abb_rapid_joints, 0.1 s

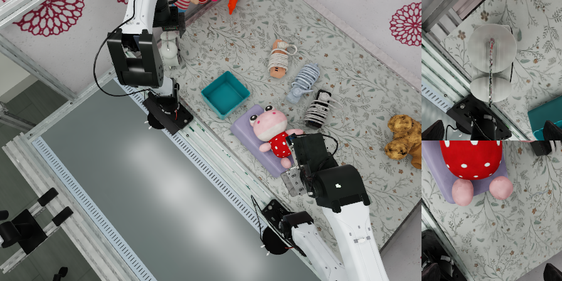R joints 59 58 63 -86 18 -13, 120 -192 193, 35 -4 -94, 88 -31 35, 91. L joints 44 72 69 -87 -1 -8, 133 433 180, 1 2 -100, 78 -63 -1, 91. Camera -134 -61 863, 17 18 -97, 72 -69 0
T_ROB_R: MoveAbsJ [59.4,58.1,62.9,-85.8,17.5,-12.9], vmax, fine, tool0;
T_ROB_R: g_MoveTo 91.2;
T_ROB_L: MoveAbsJ [43.5,71.9,68.9,-86.8,-0.8,-7.6], vmax, fine, tool0;
T_ROB_L: g_MoveTo 91.4;

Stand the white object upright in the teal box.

T_ROB_R: g_MoveTo 92.4;
T_ROB_L: MoveAbsJ [43.8,72.4,68.1,-87.2,-0.4,-7.4], vmax, fine, tool0;
T_ROB_L: g_MoveTo 92.4;
